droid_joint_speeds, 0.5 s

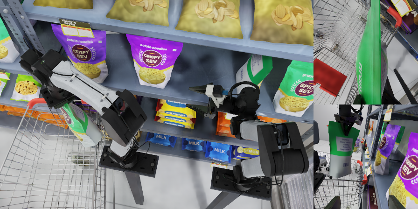R joints 18 78 16 67 -71 -6, 201 26 207, 2 100 2, 98 -2 17, 58. L joints 67 79 79 -82 0 20, 98 432 207, 5 13 -99, 73 -68 -5, 16. Camera -294 43 1095, 45 9 -89, 20 -98 0

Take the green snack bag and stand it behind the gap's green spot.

[0.06, 0.03, -0.01, 0.14, 0.01, 0.03, 0.44, -0.53, -0.15, -0.05, -0.12, 0.01, 1.02, 0.89]
